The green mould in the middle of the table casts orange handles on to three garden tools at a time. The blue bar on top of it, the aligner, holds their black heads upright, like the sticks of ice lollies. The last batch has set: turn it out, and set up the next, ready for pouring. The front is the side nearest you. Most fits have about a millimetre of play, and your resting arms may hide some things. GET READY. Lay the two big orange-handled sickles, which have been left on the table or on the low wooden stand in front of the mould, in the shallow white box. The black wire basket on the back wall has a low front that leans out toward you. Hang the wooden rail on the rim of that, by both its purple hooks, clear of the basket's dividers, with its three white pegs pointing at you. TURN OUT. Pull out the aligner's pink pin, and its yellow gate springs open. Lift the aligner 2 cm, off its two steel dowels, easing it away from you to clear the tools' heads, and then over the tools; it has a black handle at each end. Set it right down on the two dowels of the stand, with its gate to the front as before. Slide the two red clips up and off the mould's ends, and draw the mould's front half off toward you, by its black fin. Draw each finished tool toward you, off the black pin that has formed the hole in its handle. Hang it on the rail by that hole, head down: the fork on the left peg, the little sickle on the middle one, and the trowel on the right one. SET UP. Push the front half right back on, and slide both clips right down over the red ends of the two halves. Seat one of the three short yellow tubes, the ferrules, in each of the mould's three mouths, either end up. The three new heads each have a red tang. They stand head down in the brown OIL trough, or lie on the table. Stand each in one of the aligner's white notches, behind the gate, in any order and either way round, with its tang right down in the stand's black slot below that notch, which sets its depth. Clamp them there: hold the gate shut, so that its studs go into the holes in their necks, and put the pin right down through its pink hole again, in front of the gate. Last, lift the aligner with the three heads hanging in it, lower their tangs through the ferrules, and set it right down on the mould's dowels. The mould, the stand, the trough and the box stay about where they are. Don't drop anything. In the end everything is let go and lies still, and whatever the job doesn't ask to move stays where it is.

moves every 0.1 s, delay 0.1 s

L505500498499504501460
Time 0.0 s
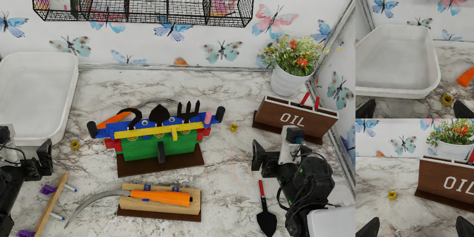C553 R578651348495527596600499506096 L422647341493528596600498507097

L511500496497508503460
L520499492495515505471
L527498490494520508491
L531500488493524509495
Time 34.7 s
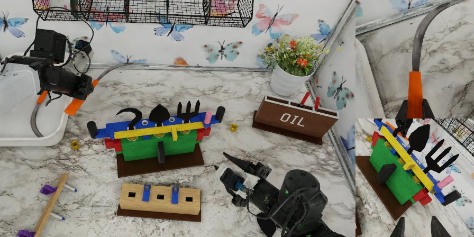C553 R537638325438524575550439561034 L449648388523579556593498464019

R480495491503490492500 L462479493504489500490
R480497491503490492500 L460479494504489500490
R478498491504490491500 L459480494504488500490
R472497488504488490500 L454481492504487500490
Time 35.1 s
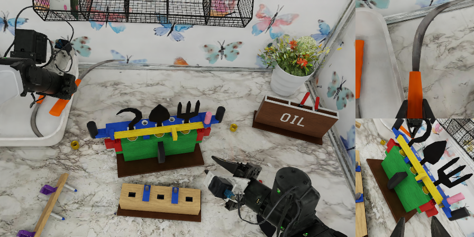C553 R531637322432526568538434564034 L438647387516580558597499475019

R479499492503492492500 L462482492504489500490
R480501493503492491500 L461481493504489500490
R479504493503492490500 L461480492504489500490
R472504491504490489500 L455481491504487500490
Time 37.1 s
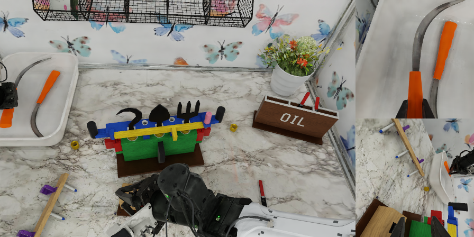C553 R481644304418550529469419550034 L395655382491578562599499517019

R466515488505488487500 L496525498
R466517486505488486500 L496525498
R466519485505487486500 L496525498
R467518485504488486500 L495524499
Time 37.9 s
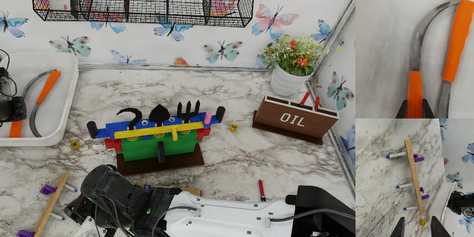C553 R455649297423562515443423530034 L394668383490577563599499517019

R488518489502493488500 L497503494
R491518490502493489500 L497503494
R487516492502494490500 L497503494
R489516491502494491500 L497503494
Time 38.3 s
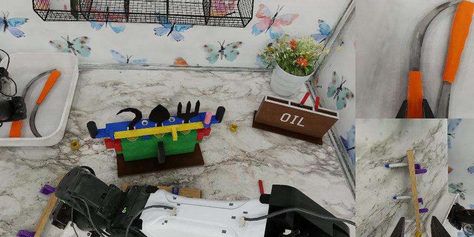C553 R449651294427567511436426523034 L394668383490577563599499517019

R493515491501495491500 L497503494
R494514492501496492500 L497503494
R495514493500496492500 L497503494
R495514494500496493500 L497502494
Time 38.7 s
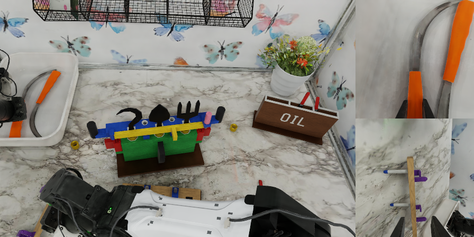C553 R446652293429570509432429518034 L394669382490577563599499517019

R495514494500496493500 L497500496
R497514493500497493500 L496497499
R498512493500497494500 L497496499
R500511494500498495500 L497496500
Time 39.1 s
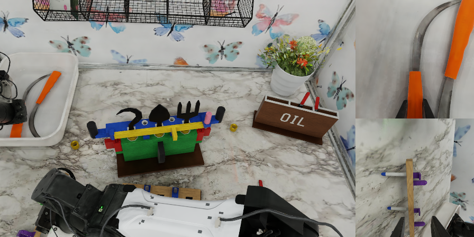C553 R443653292431572508430430516034 L394670381490578562599499517019

R502511495500498495500 L497496500
R502511496499499496500 L497496500
R501510496499499496500 L497496500
R501510496499499496500 L497496500
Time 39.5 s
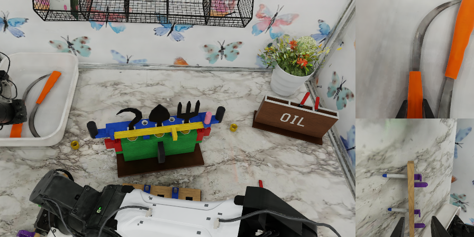C553 R443653292431572508429431515034 L394670381490578562598499517019

R501510496499499496500 L498496500
R501510496499499496500 L499496500
R501510497499499496500 L500496500
R501510497499499496500 L500496500
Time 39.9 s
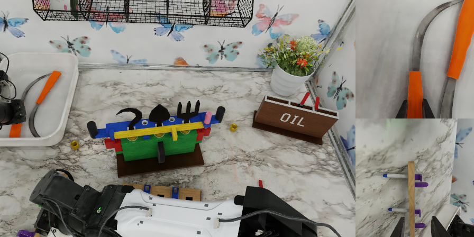C553 R443653292432572508429431515034 L394670381490578562598499518019

R501509497500499497500 L500496500
R501507497 L500496500
R501506497 L500496500
R501506497 L500496500
R501506497 L500496500
R501506497 L500497500
R501506497 L500497500
R501506497 L500497500
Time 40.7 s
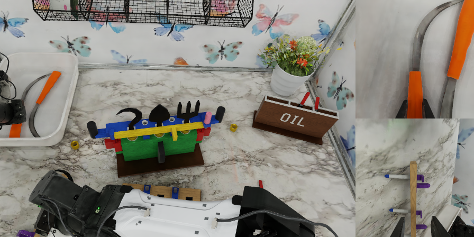C553 R443654291432573507428432515034 L394670381490578562598499518019

R501506498 L500496500
R501504500 L500496500
L500496500
L500496500
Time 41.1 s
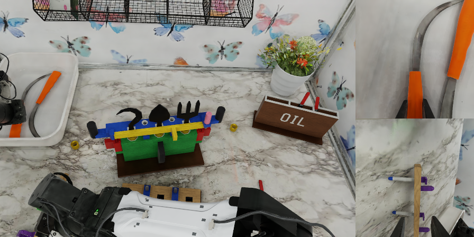C553 R444656291433574507427433515034 L394670381490578562598499518019

L500496500
L500497500
L500497500
L500498500
hold
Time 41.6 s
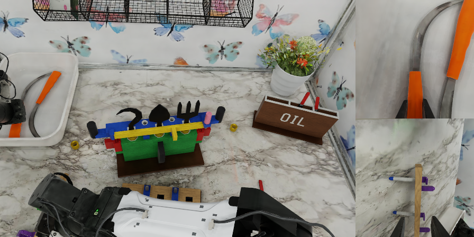C553 R444656291434575507427434515034 L394670381490578562598499518019

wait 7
R494506501 L500500500500500500522
R489512501 L500500500500500500522
R484518502 L500500500500500500519
R483520501
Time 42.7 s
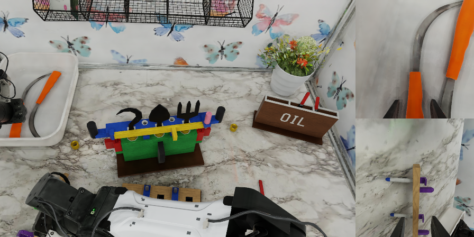C553 R442658291434575507427434515034 L394669381490577562598499518039

R481518501500500502500 L500487498
R479514500501500504500 L501472496
R484506499501500504500 L501473497
R489500498500500504500 L500464499
